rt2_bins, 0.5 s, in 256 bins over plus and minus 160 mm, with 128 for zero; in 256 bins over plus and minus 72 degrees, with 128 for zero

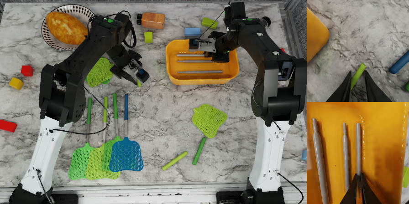R 513 -222 18, 22 34 -91, 97 -2 23, 9. L 415 33 16, -27 -44 -85, -71 69 -13, 29. Camera 6 -4 850, 36 -2 -93, -2 -100 2

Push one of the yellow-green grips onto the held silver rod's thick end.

0 128 129 128 128 128 128 255 129 127 131 127 128 128 233
